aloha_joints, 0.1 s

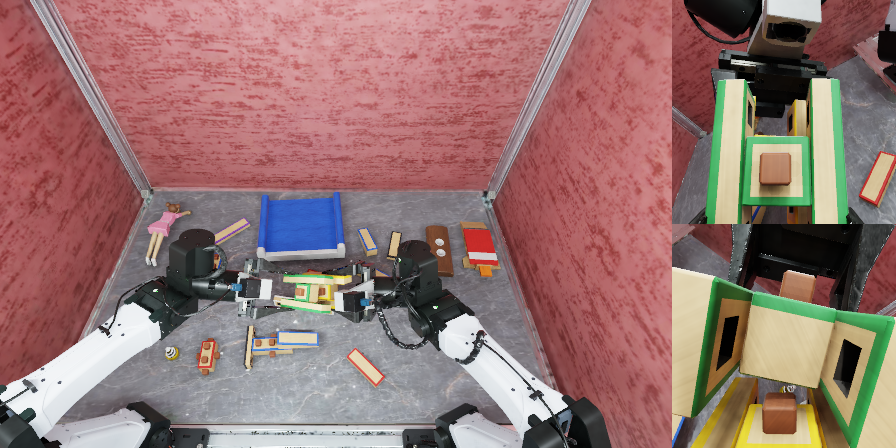R joints 24 65 43 0 -54 -60, 235 -50 252, 16 96 -22, 76 2 64, 63. L joints -28 68 50 -5 58 49, 216 24 279, 3 -97 -22, -87 8 -49, 62. Camera -126 -62 893, 64 0 -77, 0 -100 0
[-0.497, 1.185, 0.879, -0.095, 1.004, 0.863, 0.65, 0.424, 1.139, 0.748, 0.000, -0.944, -1.044, 0.66]

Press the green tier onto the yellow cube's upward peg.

[-0.502, 1.192, 0.901, -0.091, 0.987, 0.873, 0.23, 0.424, 1.139, 0.748, 0.000, -0.944, -1.044, 0.23]
